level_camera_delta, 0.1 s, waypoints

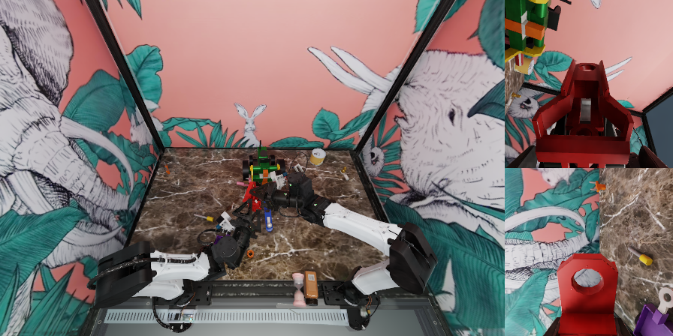R 17 650 405, -89 33 32, 34 94 -3, 36. L 15 646 347, 36 -9 93, -35 -94 5, 76. Camera 880, 1 77 63, 100 -2 0

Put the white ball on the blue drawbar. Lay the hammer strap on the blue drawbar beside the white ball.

R501499502501503500464 L462500476505503513501
